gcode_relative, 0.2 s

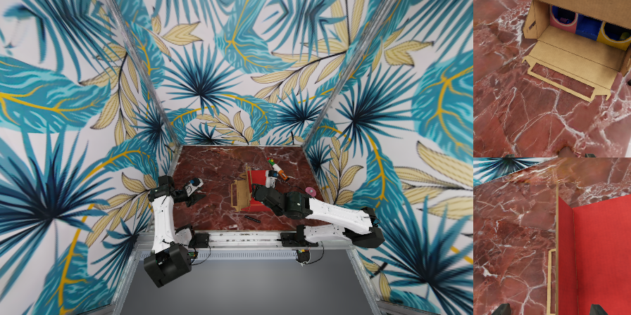R 197 -56 283, 77 28 -57, 4 -91 -41, 52. L 196 235 214, 41 -72 -56, -87 -50 0, 44. Camera -105 62 890, 63 -2 -78, -1 -100 2

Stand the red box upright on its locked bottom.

T1 G91 G1 X18.6 Y4.1 Z-12.6 A0.2 B-0.1 C0.2 S52.3
T2 G91 G1 X0.0 Y0.0 Z0.0 A0.0 B0.0 C0.0 S43.7
